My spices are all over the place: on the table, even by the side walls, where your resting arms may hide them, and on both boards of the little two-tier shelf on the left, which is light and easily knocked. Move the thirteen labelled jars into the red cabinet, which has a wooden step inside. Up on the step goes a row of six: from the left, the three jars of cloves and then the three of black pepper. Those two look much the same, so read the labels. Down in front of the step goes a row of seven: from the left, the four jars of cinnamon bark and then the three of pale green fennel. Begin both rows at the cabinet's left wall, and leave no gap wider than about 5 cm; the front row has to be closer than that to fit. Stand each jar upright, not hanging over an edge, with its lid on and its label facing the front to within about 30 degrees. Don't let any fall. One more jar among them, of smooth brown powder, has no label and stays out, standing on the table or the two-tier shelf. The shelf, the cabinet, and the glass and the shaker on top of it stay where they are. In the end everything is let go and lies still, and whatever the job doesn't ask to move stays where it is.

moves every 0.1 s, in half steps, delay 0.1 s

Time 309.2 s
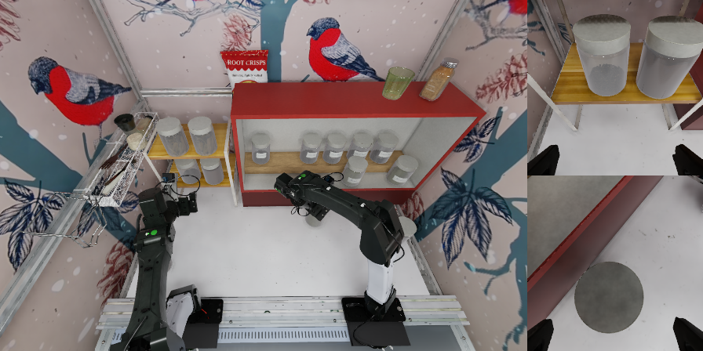C550 R551682365552577537559499419091 L427657362498544590600500502092

R496504477493516497500
R496504483494514498500
R495506485493510497500
R497504486493508495500
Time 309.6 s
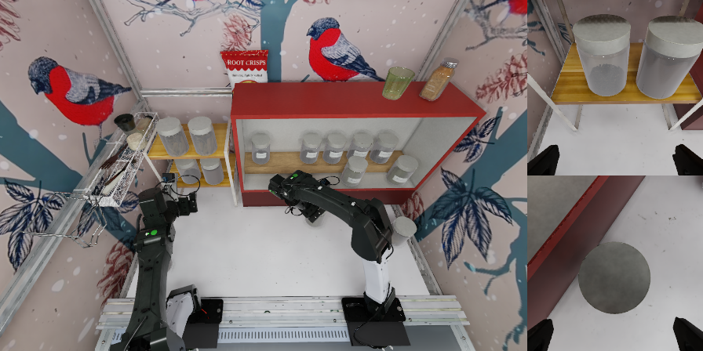C550 R548684364551579534553502415091 L427657362498544590600500502092

R500502485493506495500
R506498485492504493500
R505498487493502491500
R504498489494502489500
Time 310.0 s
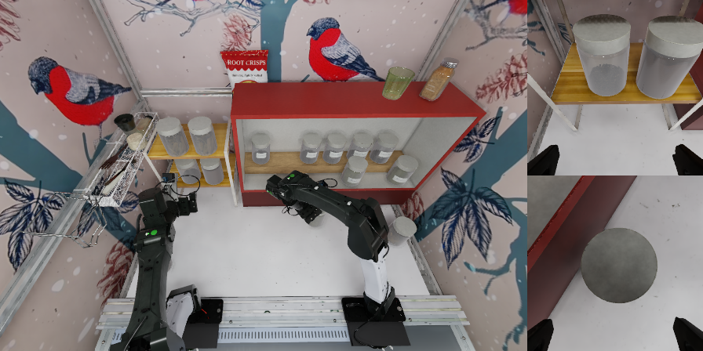C550 R545686365549581532551504414091 L427657362498544590600500502092

R503500488493500486500
R508498486493500486500
R514494486493500486500
R519490486493500486500
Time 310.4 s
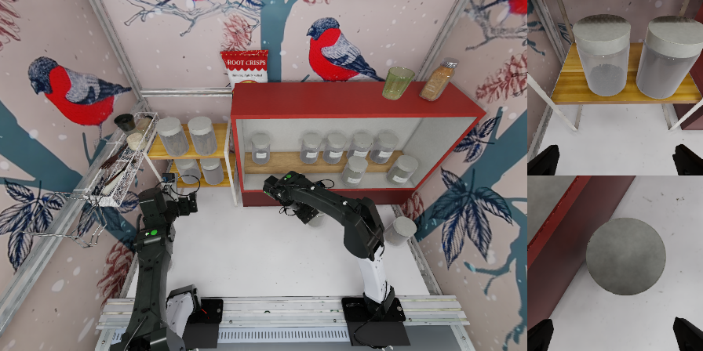C550 R543687365549581532550504414091 L427657362498544590600500502092

R520490487493500486500
R519488486493498486500
R520490487493498486500
R518490488493498486500
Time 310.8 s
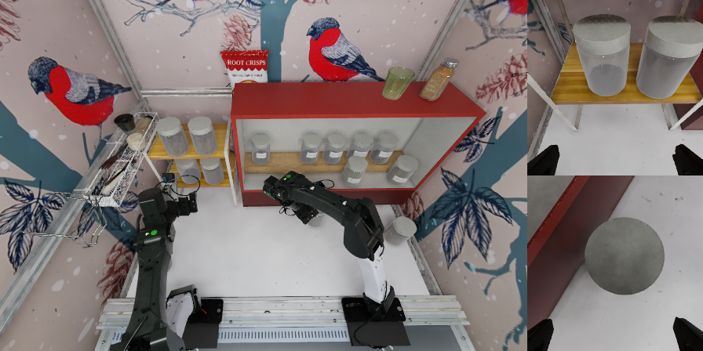C550 R543687364549581532550503413091 L427657362498544590600500502092

R515492489494498489500
R511494494496498490500
R510496497498498493500
R506496500
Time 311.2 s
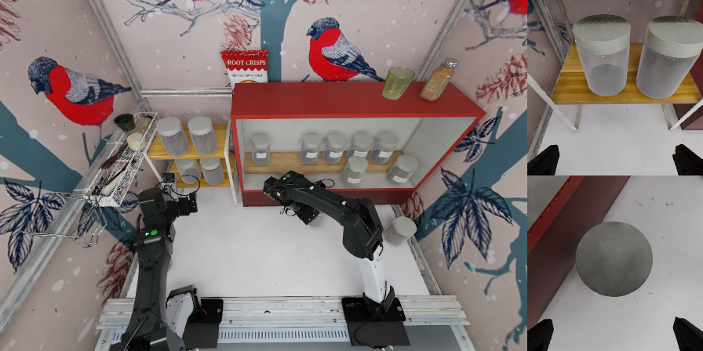C550 R545686363552580529550499413091 L427657362498544590600500502092

R504498501
hold
hold
hold
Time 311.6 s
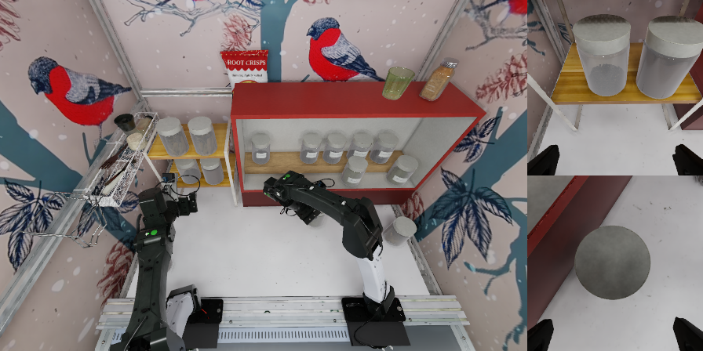C550 R545686363554579530550498414091 L427657362498544590600500502092

hold
R511522515503500503500
R521544530504498506500
R528550533504498506500
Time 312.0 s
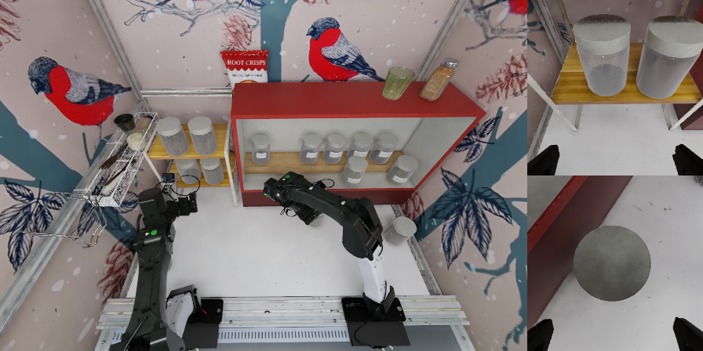C550 R546688363555579529551497414091 L427657362498544590600500502092

R529538535507500509500
R521518534509500510500
R514508529511500511500
R509500527511500511500
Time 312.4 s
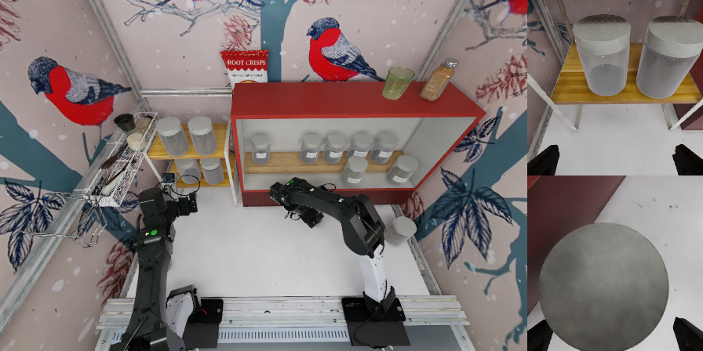C550 R551698365556579527551494414091 L427657362498544590600500502092

R510498523512500509500
R512498524510500508500
R513498522510500508500
R515498523510502508500
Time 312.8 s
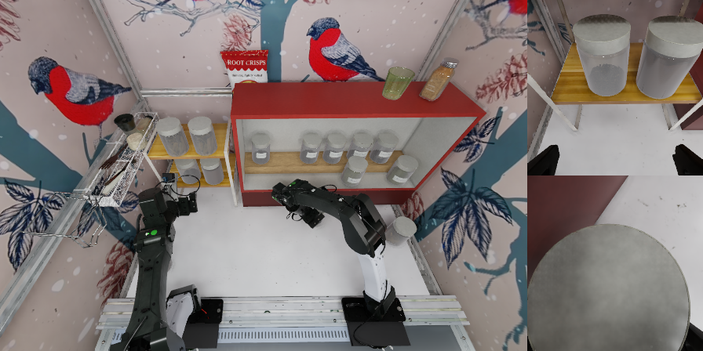C550 R553701366555579528552495415091 L427657362498544590600500502092

R515500523510502508500
R513500522510502508500
R513500522510500508500
R513502522508500507500
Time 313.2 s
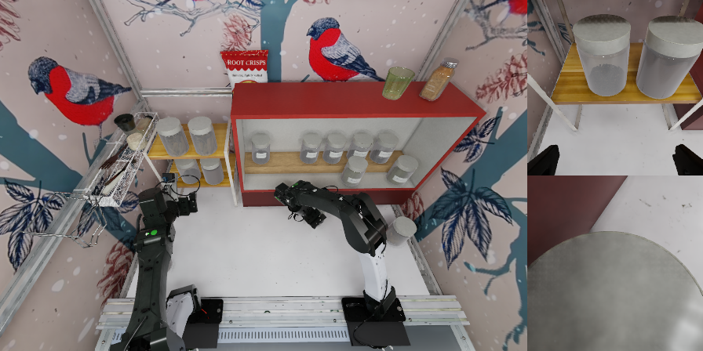C550 R556705368555579528551495414091 L427657362498544590600500502092

R514502525508500507500
R515502521508502507500
R519504518507502505500
R509494516507502505500
